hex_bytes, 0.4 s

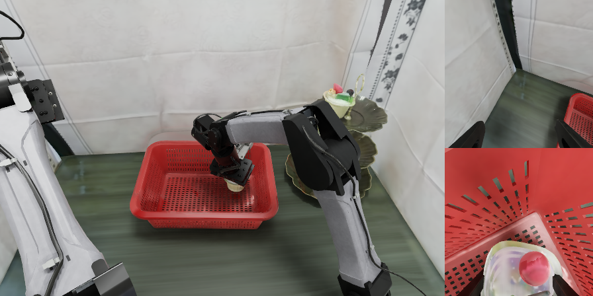R 40 634 609, 21 91 36, 87 -1 -48, 59. L -351 291 443, -41 54 74, 87 0 48, 75. Camera 679, 0 65 76, 100 0 0

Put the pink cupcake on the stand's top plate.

8C18986217B67E578FCD18008008008008008002D3
